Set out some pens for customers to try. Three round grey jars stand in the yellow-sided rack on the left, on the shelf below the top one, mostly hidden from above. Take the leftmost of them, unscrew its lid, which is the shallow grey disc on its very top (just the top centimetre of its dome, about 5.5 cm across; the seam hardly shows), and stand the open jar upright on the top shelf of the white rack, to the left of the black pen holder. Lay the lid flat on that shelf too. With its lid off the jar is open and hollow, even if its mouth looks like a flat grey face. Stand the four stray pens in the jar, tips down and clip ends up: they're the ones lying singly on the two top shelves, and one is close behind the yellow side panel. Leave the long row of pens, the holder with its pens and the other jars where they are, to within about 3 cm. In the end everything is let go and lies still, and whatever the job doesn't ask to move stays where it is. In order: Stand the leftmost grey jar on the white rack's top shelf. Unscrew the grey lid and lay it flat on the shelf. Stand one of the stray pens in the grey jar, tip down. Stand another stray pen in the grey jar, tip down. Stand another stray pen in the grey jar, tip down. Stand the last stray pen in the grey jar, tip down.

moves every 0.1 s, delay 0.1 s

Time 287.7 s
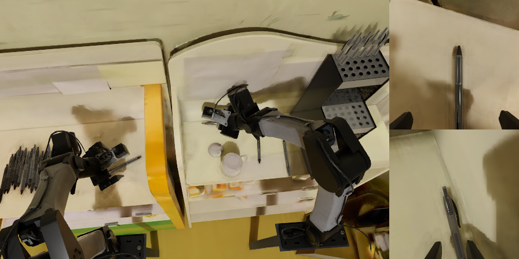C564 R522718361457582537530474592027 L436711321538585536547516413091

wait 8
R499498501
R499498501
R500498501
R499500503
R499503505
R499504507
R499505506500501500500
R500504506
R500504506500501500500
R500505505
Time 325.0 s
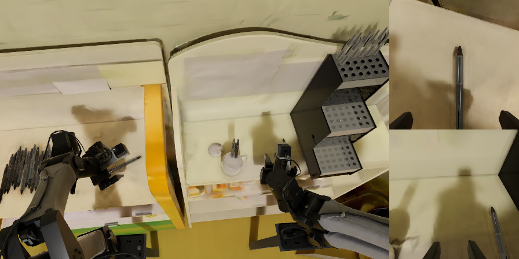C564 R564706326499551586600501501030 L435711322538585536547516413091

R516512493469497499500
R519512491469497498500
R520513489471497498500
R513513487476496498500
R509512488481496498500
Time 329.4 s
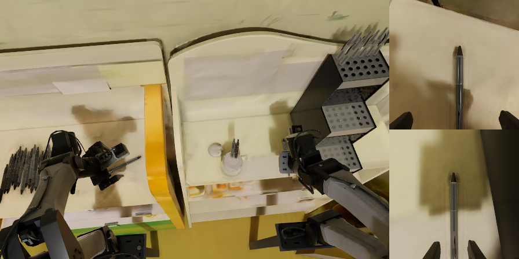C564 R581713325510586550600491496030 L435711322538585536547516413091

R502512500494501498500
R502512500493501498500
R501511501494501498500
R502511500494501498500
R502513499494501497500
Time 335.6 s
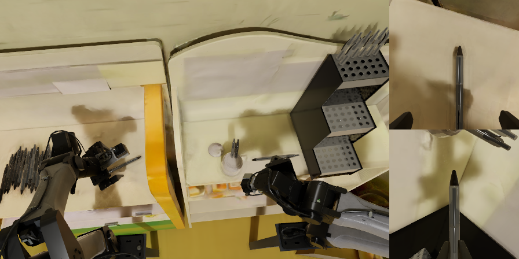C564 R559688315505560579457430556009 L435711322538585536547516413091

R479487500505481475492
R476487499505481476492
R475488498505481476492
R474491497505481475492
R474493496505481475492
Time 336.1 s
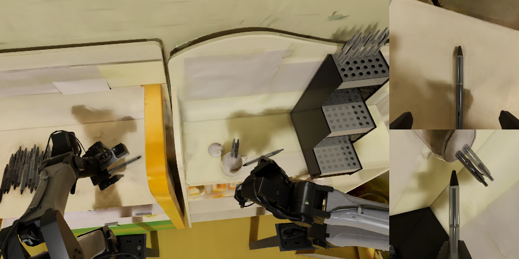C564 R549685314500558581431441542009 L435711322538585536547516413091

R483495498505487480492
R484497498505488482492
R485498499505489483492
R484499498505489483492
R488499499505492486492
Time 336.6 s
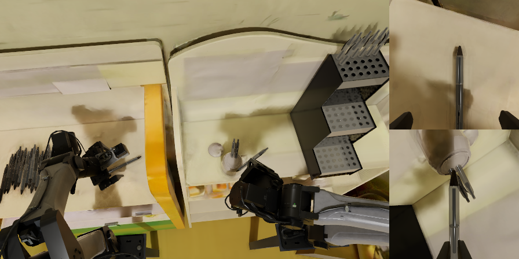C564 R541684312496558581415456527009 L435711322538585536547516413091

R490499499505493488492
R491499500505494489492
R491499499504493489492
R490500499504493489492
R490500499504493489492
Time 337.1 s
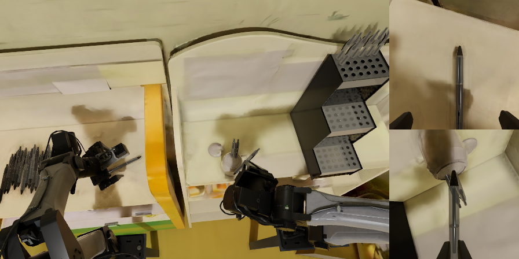C564 R537684311494558581409464519009 L435711322538585536547516413091

R489501499504494489492
R492501500504495491492
R495501501504497493492
R498500501504498494492
R498500501504499495492
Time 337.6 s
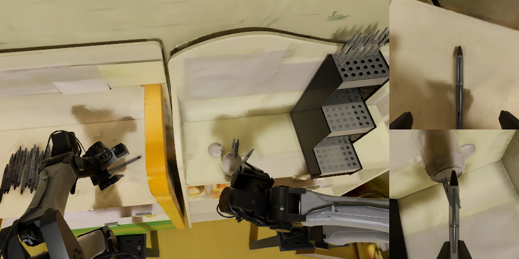C564 R535684310493558581406470514009 L435711322538585536547516413091

R498500501504499495492
R498500501504499495492
R499500502504499495492
R499500502504499495492
R499500502504499495492
R499501512504504494492
R500501523504509493492
R502503535503514492492
R506504543502517492492
R505503532502513494492
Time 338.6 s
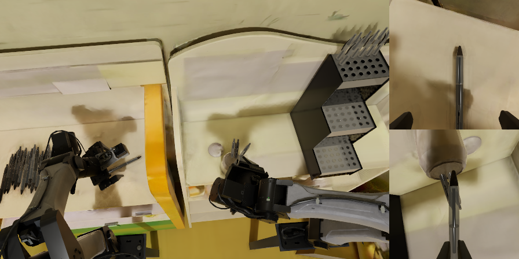C564 R534685317504558581406475522009 L435711322538585536547516413091

R500514519501507491492
R497524508499502487492
R494531503498500485492
R494530500498499485492
R495523499499498488492
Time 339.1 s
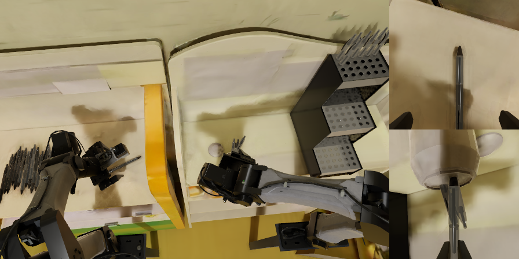C564 R533693323518560578406488531009 L435711322538585536547516413091

R496513499501499492492
R497511499501499493492
R498511499501499493492
R499512498501498492492
R500513498501498492492
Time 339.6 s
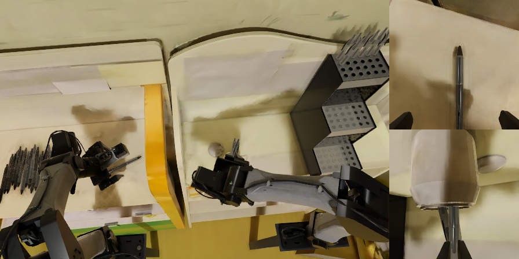C564 R531698323520560577404495529009 L435711322538585536547516413091

R500512498501498492492
R500512498501499492492
R500512498501499492492
R500510499502499493492
R502507499502499494492
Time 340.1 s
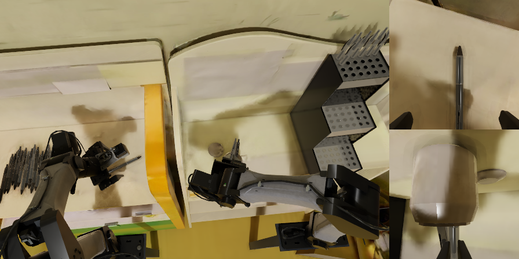C564 R530702322522560577404500528009 L435711322538585536547516413091

R503504499502499495492
R503503500502499495492
R503503499502499495492
R503503499502499495492
R503503500502499495492
R503503500502499495492
R503503500502499495492
R503503499502500495492 L500503500498500500460
R503503500502500495492 L500506500497500499460
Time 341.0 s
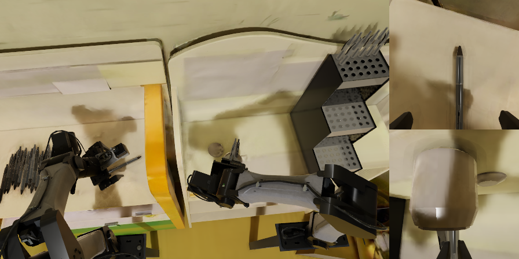C564 R530702322523560577404501528009 L435711322538585536547516413072

R503503499502500496492 L499507500496500499460
R504502499501500496492 L498508501496500499478
R504502499501500497492 L498507503496500499488
R504502499501500497492 L498506504497500499500
R504502499501500497492 L497505506497500499500
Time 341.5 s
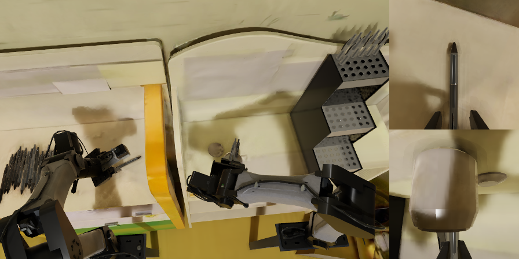C564 R529702322523559577404501527009 L436714320540586531547510412031

R504502499501500497492 L497504507498500499500
R504502499501500497492 L497504507
R503503499501500497492 L497504506498500499500
R504503499501500497492 L497505506498500499500
R504503499 L497505506498500499500
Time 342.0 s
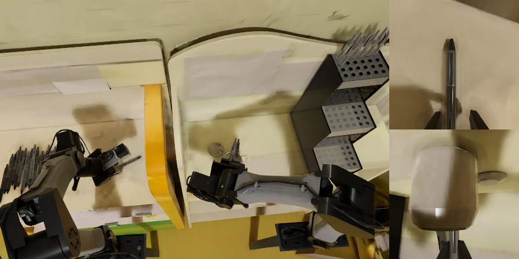C564 R529702322523558578404502527009 L436717320542587526547504412030

R504503499 L497505506498500499500
R504503499 L497505506498500499500
R504504499 L497505507
R503504499 L497505506498500499500
R503504498 L497506506498500499500
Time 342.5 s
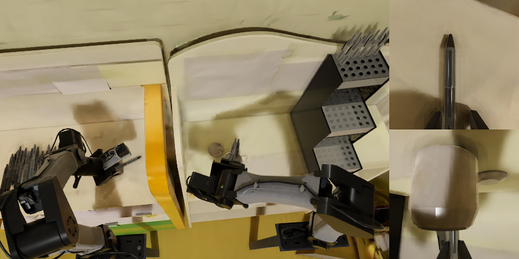C564 R529702322523558578404502527009 L436720320543587522547499412030

R503504498 L497507505497500499500
R503503499 L500500500500500500500
R504503499 L500500500
R504503499
R504503499
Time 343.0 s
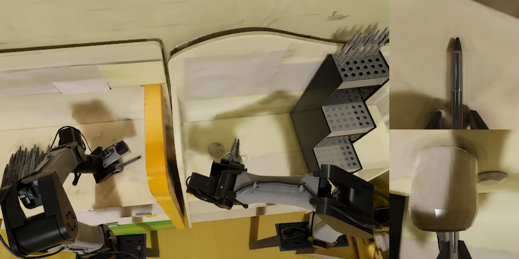C564 R529702322523558578404502527009 L436720322545587522547498412030

R504503499499500498522 L499500499500500500470
R504503499499500498522 L499500499500500500470
R504503499499500498516 L499500499500500500490
R504503499 L500500499500500500491
R500492490500496502500 L500493500503500502491
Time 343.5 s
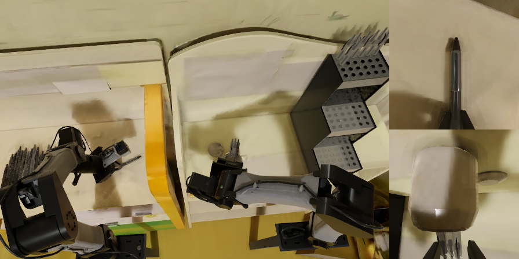C564 R529702322523558578404502527030 L436720322545587522547498412010

R497481480501493507500 L499486500507500503491
R501472478500496514500 L498473502512501506491
R506463482498501521500 L497464503515501508491
R513470492496507521500 L495460507514502510491
R517483495493510518500 L494461507511502512491
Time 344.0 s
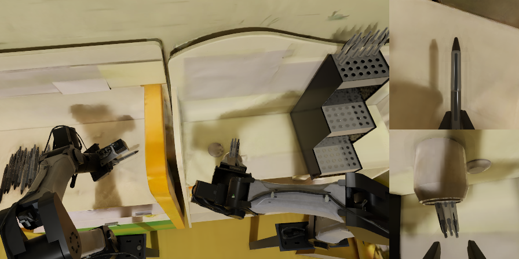C564 R529694317512558581403489523030 L435711325540585535547514413010

R517493497491511515500 L493463508509503512491
R517496499491512514500 L492457511510503514491
R515493499492512515500 L490453511510503515491
R514490499492512517500 L491451510510503515491
R509491499494509514500 L493465506507502512491
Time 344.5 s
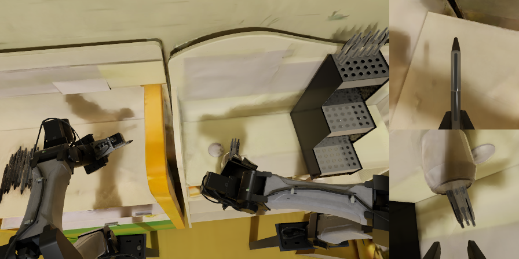C564 R535691317514565575411476538030 L432694329528584547540534415010

R507490499494509515500 L494466503507502512491
R507490500494510516500 L495463501507502513491
R508488501493512517500 L494452504510502514491
R505487501495509515500 L494458505510501512491
R503486501495509516500 L496459503510502512491
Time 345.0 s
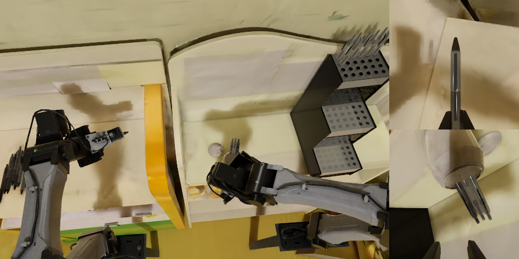C564 R540689318516570569419469550030 L431680331519581555534547419010

R504487501495510517500 L499460500509502513491
R505485502495513519500 L500451501511503515491
R502486501496510516500 L498459502510502513491
R501486501496510517500 L500459501510502513491
R503487502495511518500 L504460501510503514491
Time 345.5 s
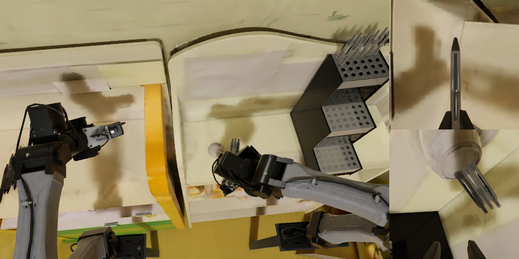C564 R543688320517574565429463560030 L433668332512578562525558422010

R504486503495512519500 L507455501512504515491
R504484504495514520500 L512451502514505516491
R503485504495514521500 L515451502514506516491
R502486503496513520500 L514458503513506515491
R502486503496513520500 L516461504513506514491
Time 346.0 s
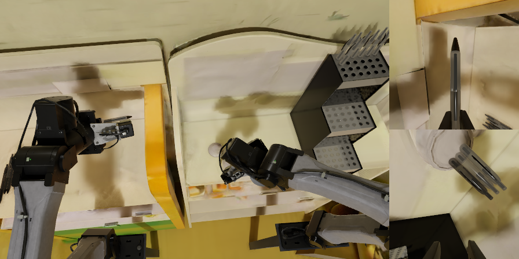C564 R547687322517579559446457573030 L441655332509572569507569428010

R501485503496514521500 L520464504512507515491
R501485504496513521500 L522464504512507514491
R500485503497513521500 L525467505512507513491
R500485503497513521500 L527474506511506513491
R498485503497513521500 L531478507510507513491
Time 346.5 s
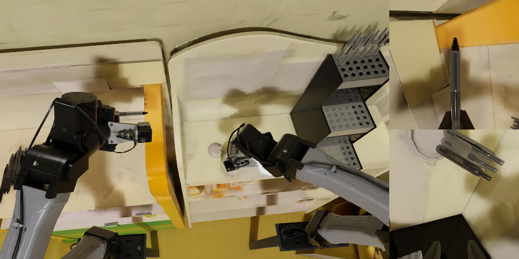C564 R551686324515584552467455583030 L454645332512565575486576436010

R498485504497513521500 L532481506510506513491
R498484503497513521500 L532482504511505513491
R498484503498513521500 L533484503511505512491
R495484502499509518500 L520483505510502509491
R494484502499509518500 L520486504509501509491
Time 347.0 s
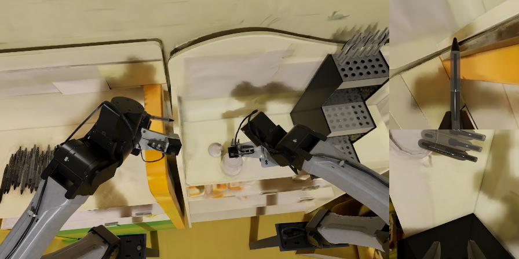C564 R555685326512588546490455589030 L472645329515564575462574444010

R494483503499510519500 L524489501509501510491
R496483504499512520500 L533494497509504512491
R495484503500509518500 L522495500507501509491
R495483503500509518500 L518497500507499510491
R495482504500510519500 L520499497507500511491
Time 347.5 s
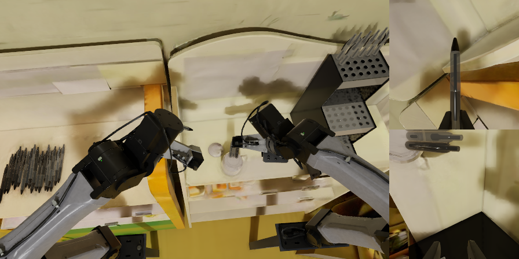C564 R556684328508591542505458591030 L484648327515564575448570451010

R496481505500512520500 L526502493507501513491
R496480505500514522500 L528507490506502515491
R496480505500515523500 L526508491505501516491
R495479505500513521500 L519505493505500513491
R495479506501514521500 L519506493505501514491
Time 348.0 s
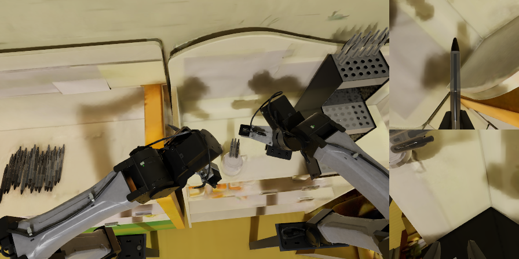C564 R560684329504593537527463589030 L497655321510566574430558458010

R496478507501516522500 L519508491505502516491
R495480506501513520500 L516505493505501514491
R496479507502515520500 L518508493504502516491
R497478509502516521500 L519510493503503518491
R496479508503514518500 L515505496504502514491
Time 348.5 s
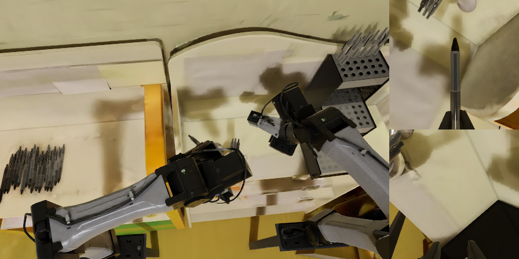C564 R563682331498594535549471582030 L506662315503569573417542464010

R498478509503515518500 L518510496503503516491
R498478509503516518500 L519511497503503518491
R498479509503514517500 L519508499504503515491
R498479510504514516500 L521513501503504516491
R498480510504514516500 L520515505503505517491
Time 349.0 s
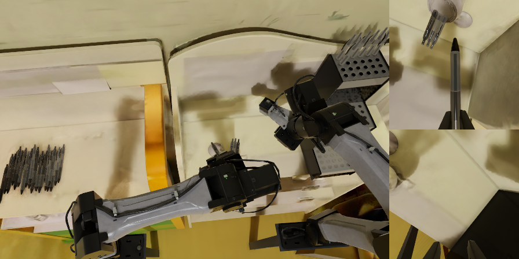C564 R566680334495594535568477570030 L517669312497571571409527469010

R499480511504515515500 L526514507503505517491
R497481509504511513500 L518511506504505515491
R495482509504509512500 L513509507504504513491
R495484508504508512500 L509506509504504512491
R496484509504508511500 L511505511505504510491
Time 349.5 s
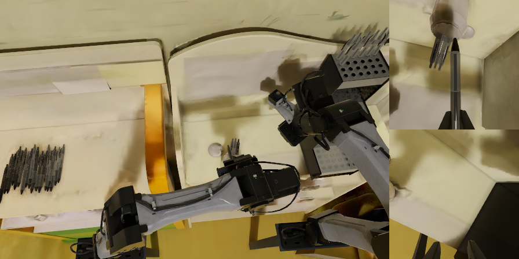C564 R569678336495593536580482557030 L526677312492572569405515473010

R496484509504506511500 L509506511505503510491
R494484509505505510500 L506506510505503510491
R494485508504504510500 L506503510505502509491
R493485508504503509500 L504502510505502508491
R494485508504503509500 L504501510505502508491
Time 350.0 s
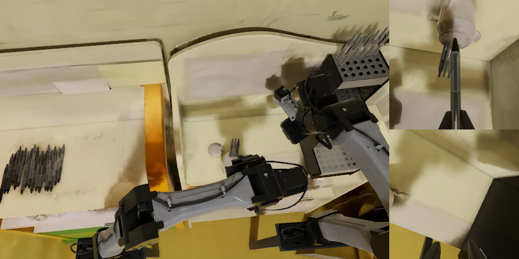C564 R571677337495593537585485550030 L531680314491572569403510476010

R493485508505503509500 L503502509505502508491
R493486508504503509500 L504502509505502508491
R493486508504502508500 L501502508505502508491
R492486508504501508500 L498500507505501508491
R492487507504500508500 L497498507505501507491
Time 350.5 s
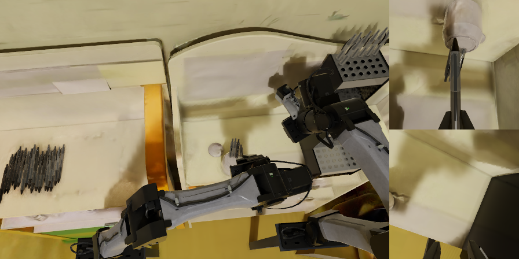C564 R572677337495593537587486547030 L534682314491572569403509478010

R492487507504500508500 L497497507505501507491
R492487507504500507500 L496498507505501507491
R491487507504499507500 L496498507505500507491
R491487507504499507500 L496498507505500507491
R491487507504499507500 L496498507505500507491
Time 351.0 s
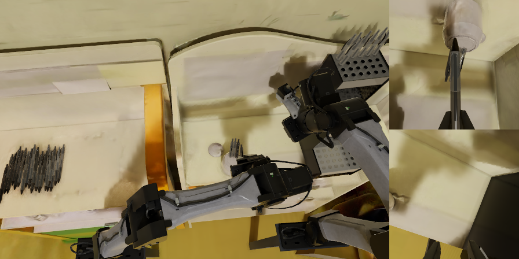C564 R572677337494593537588487546030 L534682314491572569403508478010

R491487507504499507500 L496499506505500506491
R491487506504499507500 L495499506505500506491
R492487507504499507500 L495499507505500506491
R493489506504499506500 L495499506505500506491
R494491505504500506500 L496499506505500506491
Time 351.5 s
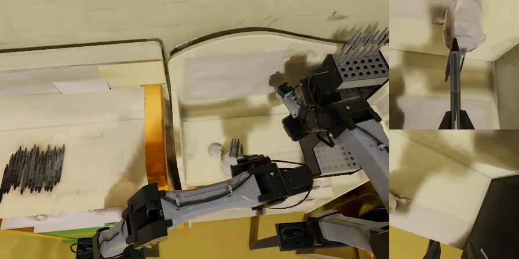C564 R571676338493592538588488546030 L534682314491572569403508478010

R494492505503499505500 L495499507505500506491
R494492505503499505500 L495499506505500506491
R494491505504499505500 L495499506505500506491
R494491505504499505500 L496499507505500506491
R495491505504500505500 L495499507505500506491
R495492505504500505500 L495499507505500506491
R495492505503500505500 L495499506505500506491
R494492505504499505500 L495499506505500506491
R494492505504499505500 L495499507505500506491
R495492505504499505500 L495499507505500506491
R494492505503499505500 L495499506505500506491
R494491505504499505500 L495499507505500506491
R494492505504499504500 L495499507505500506491
R494492505504499504500 L496499506505500506491
R494492505504499504500 L491501518505497506491
R495492505504499504500 L487503530505494506491
R495491505504499504500 L485512538505492508491
R495492505504499504500 L486520540504492510491
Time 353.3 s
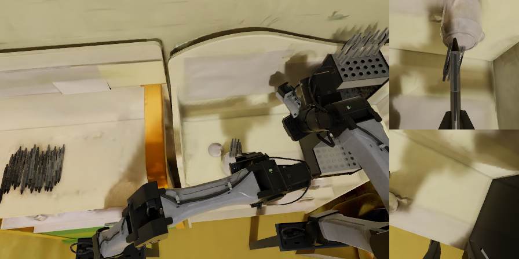C564 R571676338492592538588489546030 L532682318488572569403508475010

R495492505504499504500 L493527525503496512491
R495492505504499504500 L498527512503499512491
R495492505504500504500 L501523504503502511491
R495492505504500504500 L501512504504502509491
R496492505504500504500 L501510503504502508491
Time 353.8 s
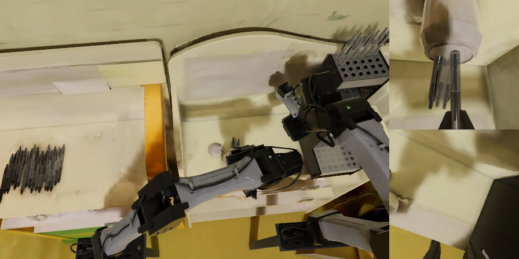C564 R571676337491592538588489546030 L530693325477572566405499469010

R496492505504500503500 L501511502504502508491
R497492505504500503500 L501512502504502509491
R497492505504500503500 L501512502504502508491
R497492505504500503500 L501510503504502508491
R497492505504500503500 L501509503504502508491
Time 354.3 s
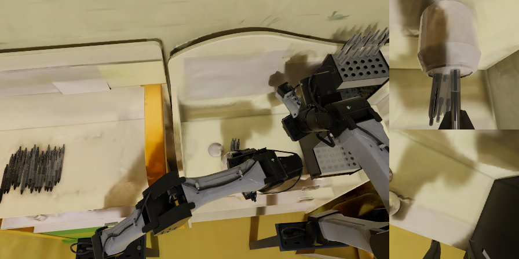C564 R570676337491592538588490547030 L530697324475572565405494470010

R497492505504500503500 L501509503504502508491
R497492505504500503500 L500508503504502508491
R498492505504500502500 L499505503504502507491
R499493504503500502500 L499502504504502506491
R499494503 L499500504505502506491
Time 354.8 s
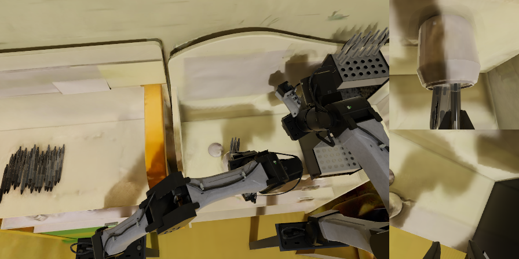C564 R570675338489592539588491547030 L531700323474572565405492470010

R499495502 L499500504505502506491
R499496501 L499500504505502506491
R500496501 L499500504505502506491
R500496501 L499500504505502506491
R500496501 L499500504504502505491
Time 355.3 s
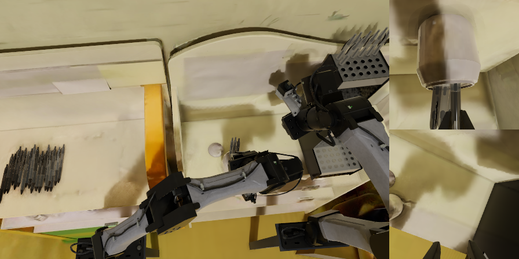C564 R570675339489591539588491546030 L531700324473570566405491471010

R500496501 L498500503503501504491
R500496501 L497498503501501503491
R500496501 L498498502
R500497500 L498499501
R500498500 L498499501
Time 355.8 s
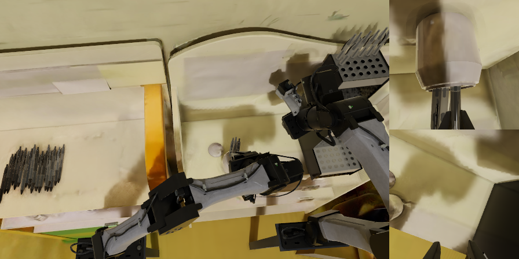C564 R570674339488591540588491546030 L531700324473568568405490472010

L498499501
L498499501
L497499501
L497499501
L497499501
L497499501
L497499501
L497499501
L497500501
L497500501
L498500501
L498500501
L498500501500499501514
L497500501500499501514
L497500501500499501512
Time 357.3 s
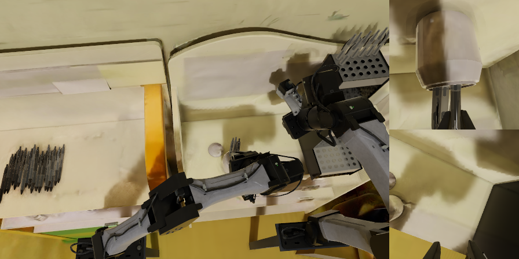C564 R570674339488591540588491546030 L531700324473568568405489472016

L497500500
L501490493501501498500
L504480486501503496500
L509467476502506493500
L512453468502508490500
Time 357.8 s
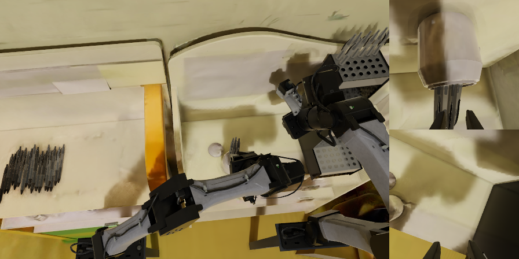C564 R570674339488591540588491546030 L532700323474568569404489474023

L512442463503509487500
L509437462503509486500
L503453475502506489500
L497471488501502493500
L493485498500500496500
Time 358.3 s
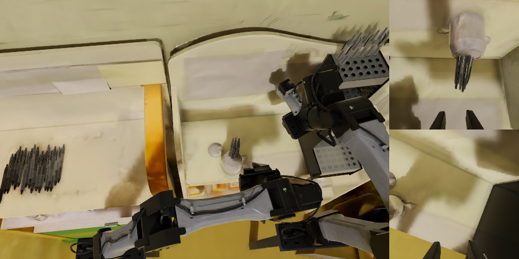C564 R570674339488591540588491546030 L539685309491568573401502487023

L492490501
L492490501
L494488502500499497500
L494488502500499497500
L494488502500499497500
L494488502500499497500
L494488502500499497500
L494488501500499497500
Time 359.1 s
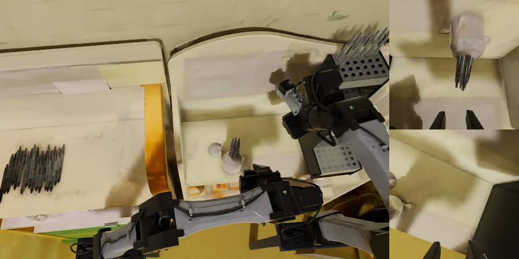C564 R570674339488591540588491546030 L539684308492568573401501487023

L495490501500499497500
L497494500
L498500500
L498502500
L498502500
